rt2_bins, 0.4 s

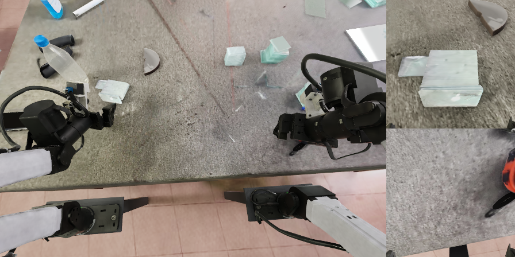R 191 -310 135, 20 -5 -98, -22 -98 0, 91. L 352 278 67, 85 -22 -48, -25 -97 0, 91. Camera 60 -3 574, 35 -5 -94, -6 -100 3

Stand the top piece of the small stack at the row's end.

1 128 128 128 128 128 128 0 128 128 128 128 128 128 0
